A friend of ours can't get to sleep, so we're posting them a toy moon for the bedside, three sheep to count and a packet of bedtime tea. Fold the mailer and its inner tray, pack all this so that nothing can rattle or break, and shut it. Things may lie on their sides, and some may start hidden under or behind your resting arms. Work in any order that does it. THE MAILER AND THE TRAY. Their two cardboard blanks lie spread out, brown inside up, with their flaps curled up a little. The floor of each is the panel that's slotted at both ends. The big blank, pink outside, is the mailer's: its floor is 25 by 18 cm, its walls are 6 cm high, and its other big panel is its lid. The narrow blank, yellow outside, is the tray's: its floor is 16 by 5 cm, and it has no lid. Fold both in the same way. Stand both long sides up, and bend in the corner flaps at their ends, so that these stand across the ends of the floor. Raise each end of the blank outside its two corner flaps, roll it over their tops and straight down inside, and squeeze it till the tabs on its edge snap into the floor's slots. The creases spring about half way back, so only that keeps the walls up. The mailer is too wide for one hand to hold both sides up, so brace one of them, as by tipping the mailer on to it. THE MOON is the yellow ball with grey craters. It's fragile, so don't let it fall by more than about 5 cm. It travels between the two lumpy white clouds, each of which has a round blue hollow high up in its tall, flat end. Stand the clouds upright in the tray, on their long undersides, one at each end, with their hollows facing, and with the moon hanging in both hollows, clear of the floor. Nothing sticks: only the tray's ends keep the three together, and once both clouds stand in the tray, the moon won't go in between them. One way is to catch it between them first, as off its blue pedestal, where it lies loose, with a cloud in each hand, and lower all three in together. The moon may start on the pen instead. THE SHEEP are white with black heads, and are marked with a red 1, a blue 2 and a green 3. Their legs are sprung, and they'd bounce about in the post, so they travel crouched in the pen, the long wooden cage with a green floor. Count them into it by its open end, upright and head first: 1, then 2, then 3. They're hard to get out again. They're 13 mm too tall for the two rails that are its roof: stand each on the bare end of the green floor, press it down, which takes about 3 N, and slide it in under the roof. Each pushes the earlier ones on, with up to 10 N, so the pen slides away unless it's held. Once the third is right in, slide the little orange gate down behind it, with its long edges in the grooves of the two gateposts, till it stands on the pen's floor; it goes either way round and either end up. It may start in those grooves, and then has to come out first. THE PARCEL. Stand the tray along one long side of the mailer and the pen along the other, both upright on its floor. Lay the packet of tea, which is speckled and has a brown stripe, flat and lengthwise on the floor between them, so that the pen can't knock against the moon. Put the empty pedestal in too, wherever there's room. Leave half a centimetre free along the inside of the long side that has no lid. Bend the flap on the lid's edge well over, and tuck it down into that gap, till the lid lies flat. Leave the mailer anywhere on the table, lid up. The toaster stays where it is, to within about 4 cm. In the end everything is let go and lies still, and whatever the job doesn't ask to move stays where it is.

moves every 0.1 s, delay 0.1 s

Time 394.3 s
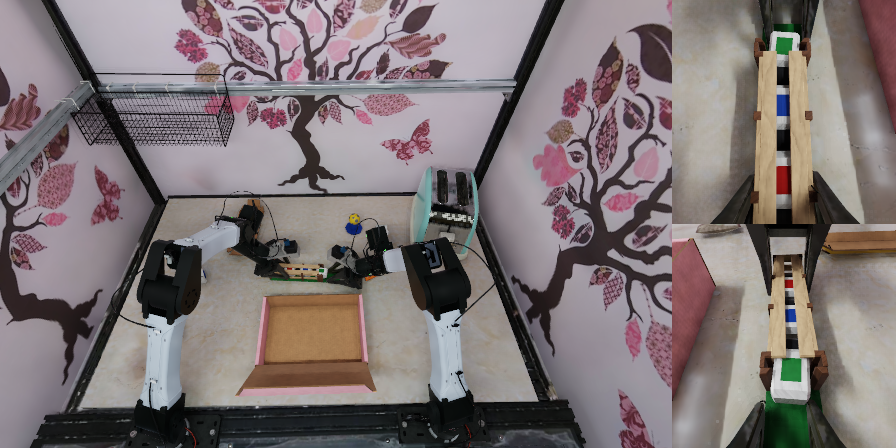C549 R495716386411545503504501600031 L465714389564577497496500400039

R507489505503500511500
R509490506503500511500
R510490506503500511500
R507489506503500509500
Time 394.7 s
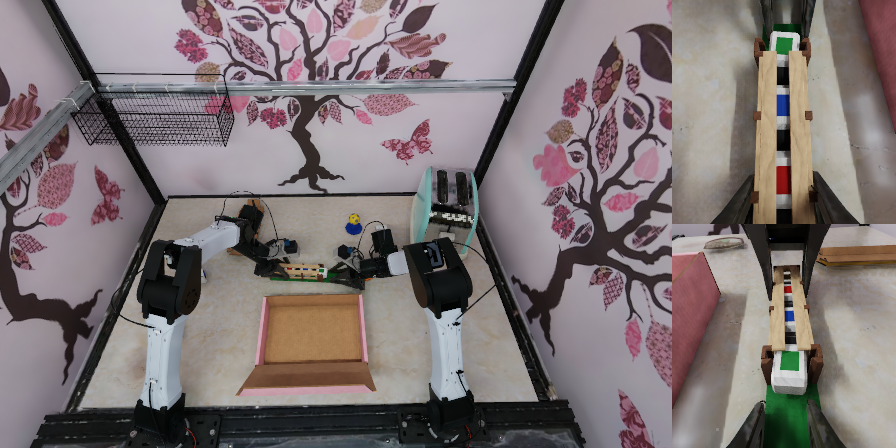C549 R497716386407537504505502600031 L465714389564577497496500400039

R504490505503500507500
R502490505503500504500
R502492504502500503500
R502493504502500502500
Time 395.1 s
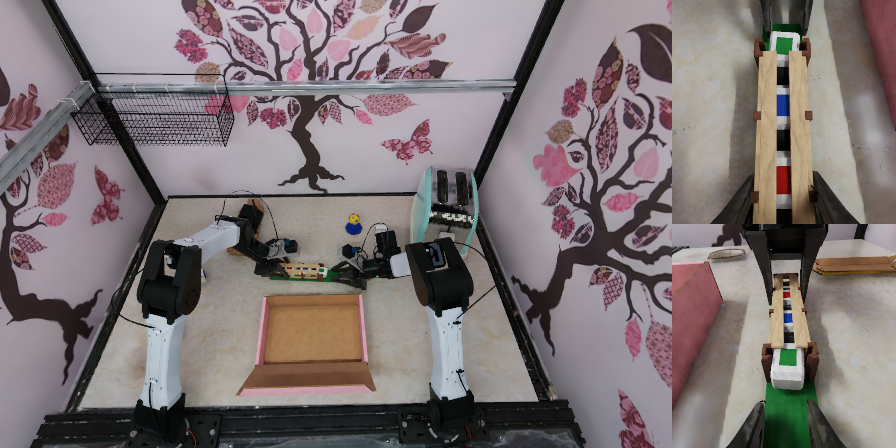C549 R497715387406534504505501600031 L465714389564577498496500400039

R502493504
R502494504
R502494504
R502494504
R502493504
R502494504
R502494504
R502494504
R502494504
R502493504
R502494504
R502495504
R502495503
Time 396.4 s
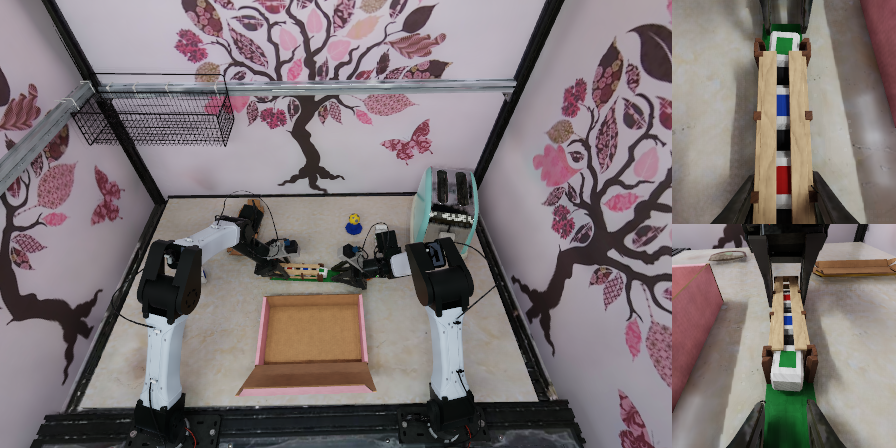C549 R497715387406533504504501600031 L465714389564577497496500400039

R501495503
R502496503
R501496503
R502496503
R501496503
R501496503
R501496503
R502496503
R501497503501501501469
R500497503501501501469
R499498503501501500481 L501500499
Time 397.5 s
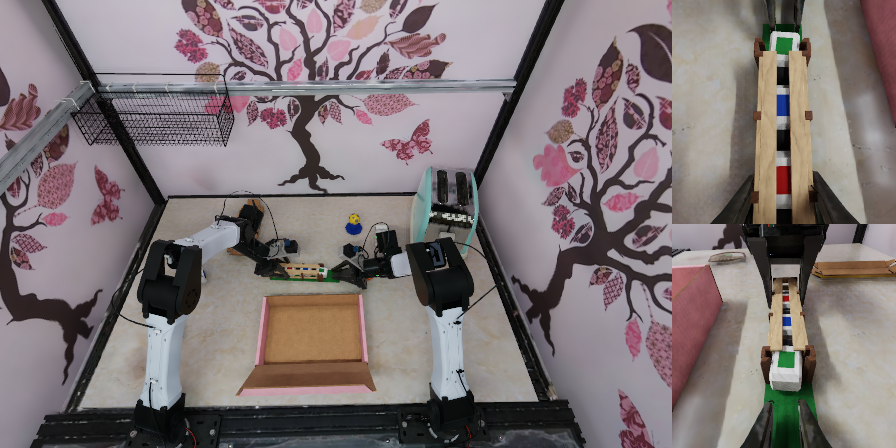C549 R497714387406533505505500600000 L465714389564577497496500400039

R498500501
R497502501
R497502501 L501500499
R496503500499500499500 L502500499
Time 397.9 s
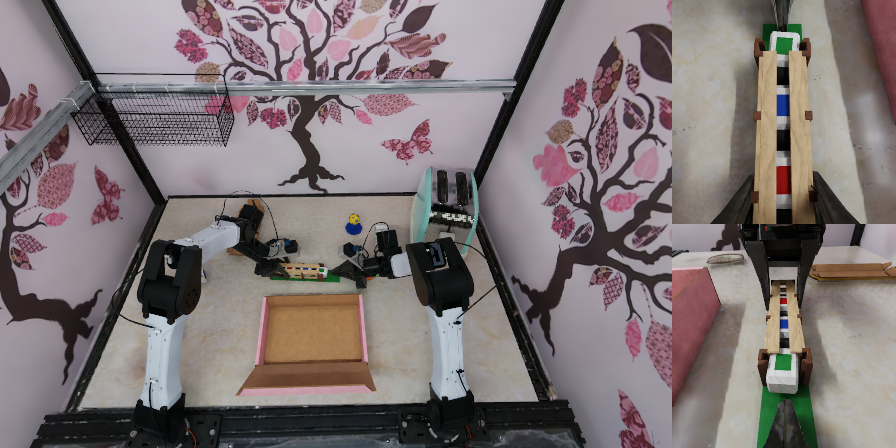C549 R497714388405532505505500600000 L465714389564577498496500400039

R496504500 L503500498
R489501498500498500500 L511496496500502497490
R481497496502496501500 L519492494500504494490
R475493495503495502500 L526489493500505491490
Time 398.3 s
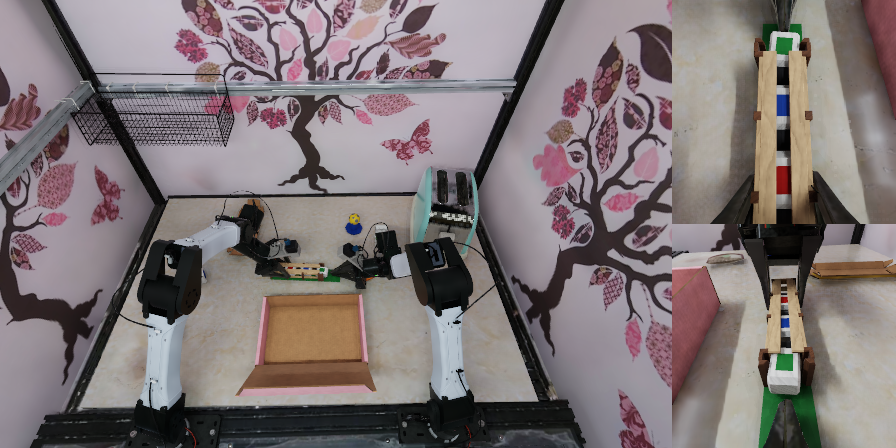C549 R496715387405532504504501600000 L466714389565576497495501400039

R472490495504494503500 L529486492500506489490
R469487494505493504500 L533484492501507487490
R465486493506493504500 L537482492501507486490
R466486494506493504500 L536482492501507487490
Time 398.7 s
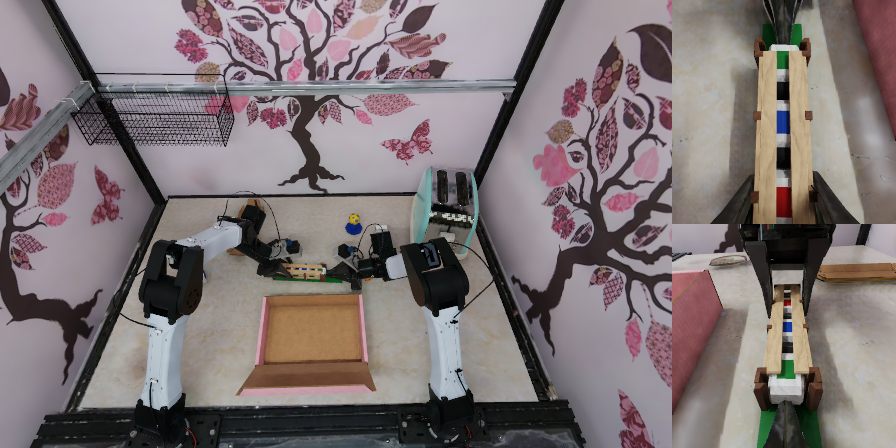C549 R492715386405532503503502600000 L467714389566575496494500400039

R468486495506493504500 L534482493502507487490
R468486495506493504500 L535481493502507487490
R467485495507493504500 L535481493502507487490
R467485494507493504500 L536480492502508487490
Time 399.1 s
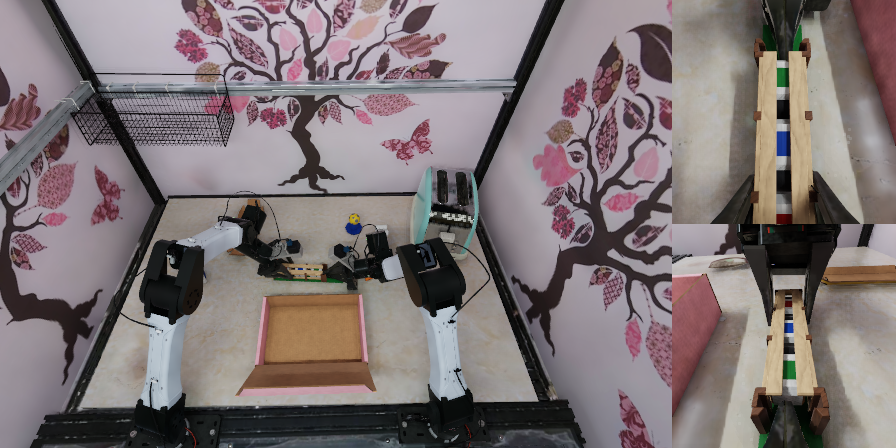C549 R490715387405531503504502600000 L467714389566575496495500400039

R465484494507493504500 L537480492502508486490
R463484493507492504500 L539479491502508486490
R461483492508492504500 L540479491502509485490
R462483492508492503500 L540479490502509485490
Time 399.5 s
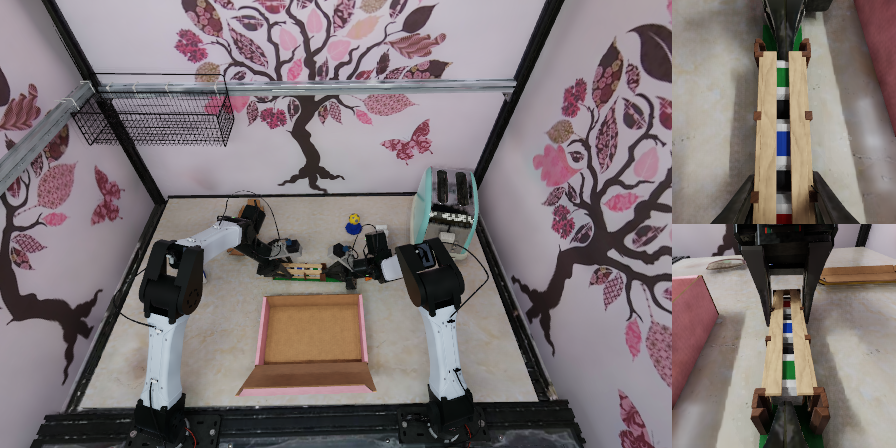C549 R489715387405531504505502600000 L467714389566575497496500400039

R463483491508492503500 L541479490502509485490
R465483490508491504500 L542479489502509485490
R465483490508491504500 L543479488502510485490
R465483489508491504500 L543479488502510485490
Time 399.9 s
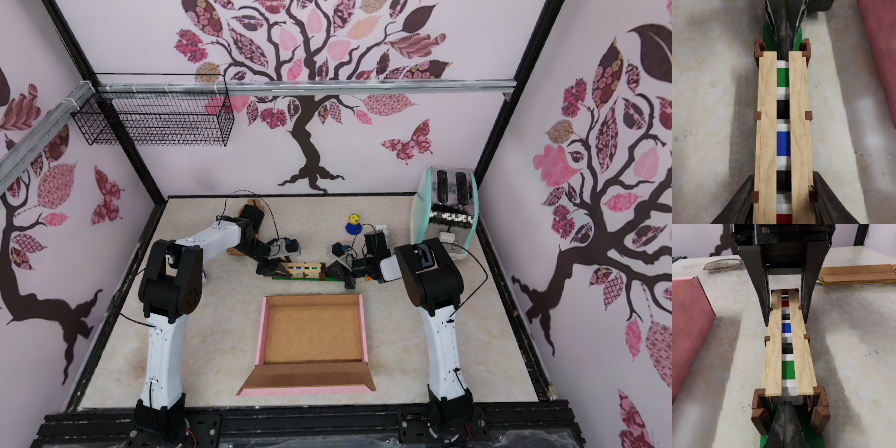C549 R489715388405531504505503600000 L466714390566575497496500400039

R465483489508491504500 L543479488502510485490
R465483489509490504500 L543479488502510485490
R465483489509490504500 L544479488502510485490
R479489493506494502500 L531485491502507490490
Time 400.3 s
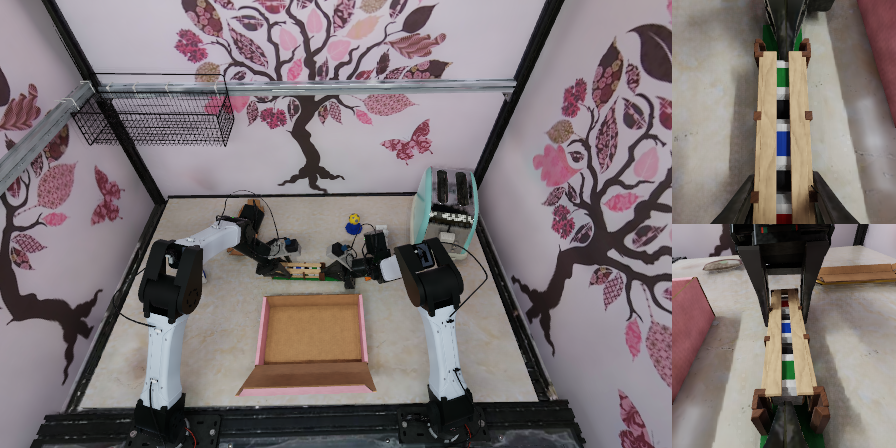C549 R489715388405531504505503600000 L466714390566575497496500400039

R493494496503497501500 L519490493501505494490
R504499499500500500500 L509495495501503498490
R517494498501499497500 L502498497500501501490
R530489497501498495500 L496501498500500503490
R526488496501498495500 L495501498500500503490
R526480499504497489500 L494501499
R521473498507494484500 L496501498
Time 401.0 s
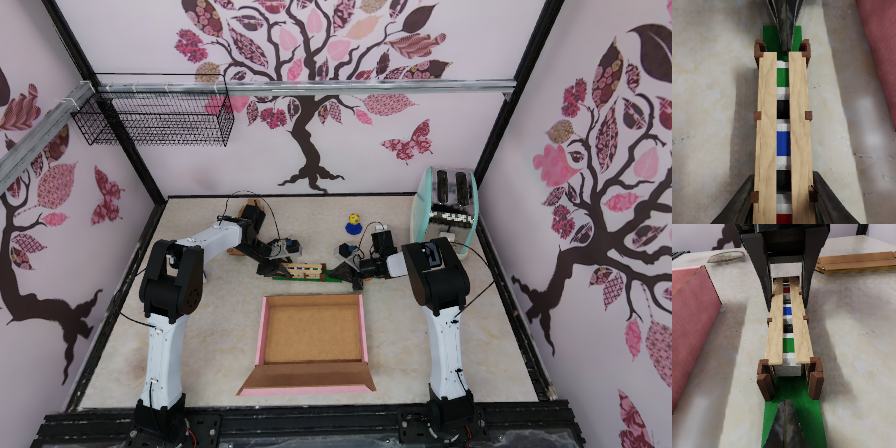C549 R497716387407536503505506600000 L467714389566575497495500400039

R518470498509492479500 L496501498
R519473496509491476500 L496501498
R519483492507492473500 L496501498
R521490489505492472500 L496501498
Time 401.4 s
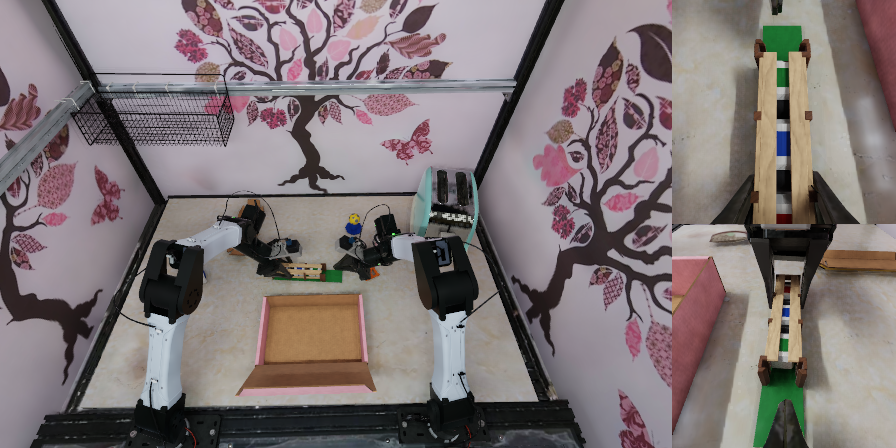C549 R501708389416554499496496600000 L467714389566575497495500400039

R521492489505492471500 L497501499
R521489491506492471500 L497501499
R520487492507491472500 L497501499
R520487492507491472500 L497501499
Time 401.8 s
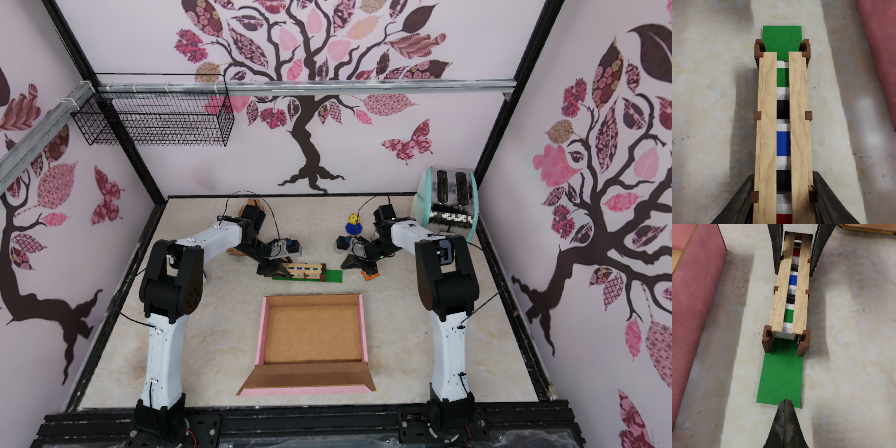C549 R506708388432573497488494599000 L467714389566575497495500400039

R521488493507491472500 L497501499
R522489494507491472500 L497501499
R523489495507491472500 L497501499
R523490495507491471500 L497501499
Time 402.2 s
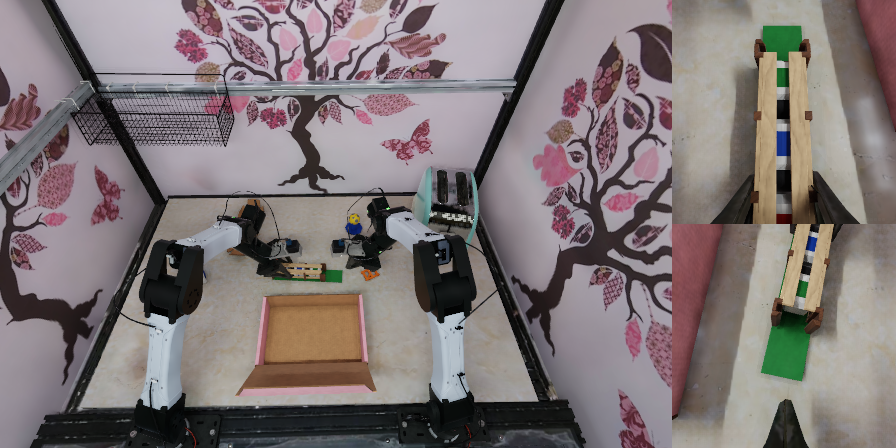C549 R511708388451587497479492597000 L467714389566575497495500400039

R523492496507491471500 L497501499
R522493496507491471500 L497501499
R522494497506492471500 L497501499
R523495497506492471500 L497500499
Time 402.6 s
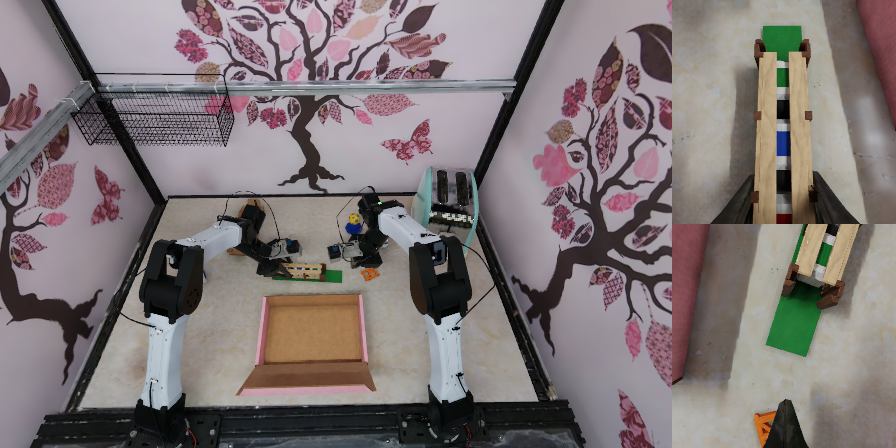C549 R514707388471596499471492595000 L466714389565576497495500400039

R523496498505492472500 L498500499
R523498497504492472500 L498500499
R520499498503494477500 L498500499
R520500497503494477500 L498500499
